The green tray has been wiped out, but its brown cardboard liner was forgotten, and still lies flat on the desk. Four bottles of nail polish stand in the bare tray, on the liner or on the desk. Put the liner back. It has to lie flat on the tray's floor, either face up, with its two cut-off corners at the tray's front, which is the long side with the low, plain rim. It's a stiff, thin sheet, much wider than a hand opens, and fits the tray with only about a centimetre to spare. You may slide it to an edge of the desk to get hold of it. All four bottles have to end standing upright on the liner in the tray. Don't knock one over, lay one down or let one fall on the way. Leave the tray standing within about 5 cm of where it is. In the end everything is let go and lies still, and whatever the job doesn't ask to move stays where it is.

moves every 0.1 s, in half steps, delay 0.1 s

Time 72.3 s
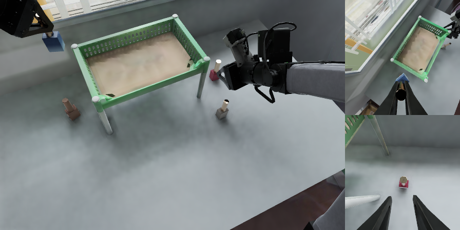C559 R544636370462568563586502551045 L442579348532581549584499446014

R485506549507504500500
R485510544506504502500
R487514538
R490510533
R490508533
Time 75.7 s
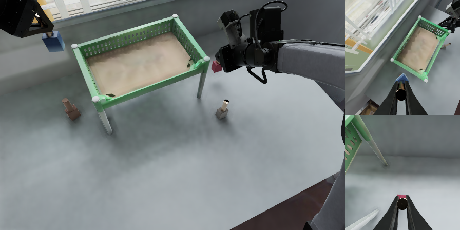C559 R540628381463568564587502549016 L442579348532581549584499446014

R502388484504496501490
R503392480
R502382481
R502390481504494501490
R497386478504494501490
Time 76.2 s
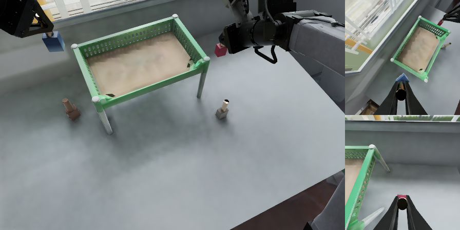C559 R540613382463567564587502549016 L442579348532581549584499446014

R491386473504494501490
R485378474502494501490
R485398474504494501490
R463422469502494501490
R444452465
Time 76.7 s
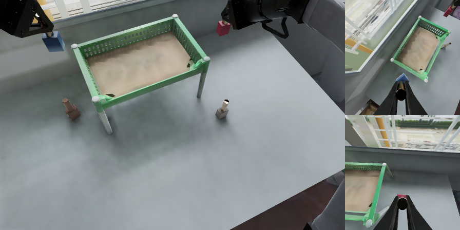C559 R537596383461565565586500551016 L442579348532581549584499446014

R422454464
R442456474
R446476482499502502490 L518514516500494500490
R448498486496504499490 L537530531500488500490
R434504488496504499490 L552544544502482501490
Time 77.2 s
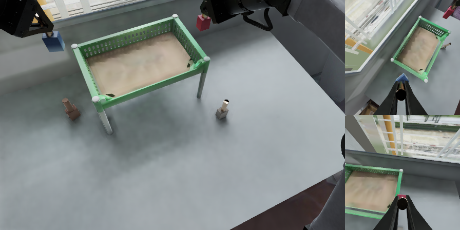C559 R522588378457564564583500556016 L443579349532581549585499447014

R444504491 L547544543500484500490
R438508489 L546548552500480500490
R439508491497506500490 L541554561500476500490
R429508494497506500490 L549566565499474502490
R446508495497506500490 L541560551499480502490
